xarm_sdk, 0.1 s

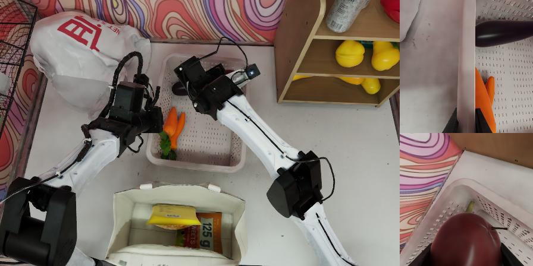R 517 -17 130, 69 -32 -65, -70 -53 -48, 62. L 425 175 92, 55 -27 -79, -8 -96 27, 15. Camera 32 44 905, 39 1 -92, 4 -100 1
right.set_servo_cartesian([516.7, -16.8, 129.6, -143.6, -36.0, -76.5])
right.set_gripper_position(587)
left.set_servo_cartesian([425.4, 174.8, 91.6, 160.9, -33.6, 6.0])
left.set_gripper_position(141)

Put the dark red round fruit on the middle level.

right.set_servo_cartesian([516.6, -17.6, 136.7, -142.5, -36.3, -77.2])
right.set_gripper_position(537)
left.set_servo_cartesian([425.5, 174.9, 91.6, 161.0, -33.6, 5.9])
left.set_gripper_position(89)
